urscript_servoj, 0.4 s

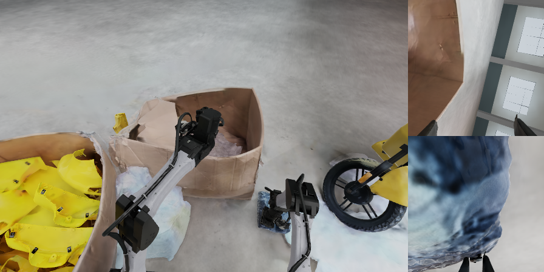R joints -9 158 76 -11 -9 97, 352 -294 58, -2 17 -99, -96 28 6, 10. L joints -31 113 116 -22 -32 -108, 533 48 679, 96 5 -27, 26 15 95, 70. Camera -41 24 1194, 67 4 -74, 6 -100 0
servoj([-0.1625, 2.7583, 1.3339, -0.1956, -0.1502, 1.6930]) # right
rq_move(226) # right
servoj([-0.5399, 1.9699, 2.0208, -0.3905, -0.5601, -1.8877]) # left
rq_move(62) # left

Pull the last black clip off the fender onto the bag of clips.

servoj([-0.1974, 2.6738, 1.3298, -0.2886, -0.1563, 1.6565]) # right
rq_move(240) # right
rq_move(60) # left
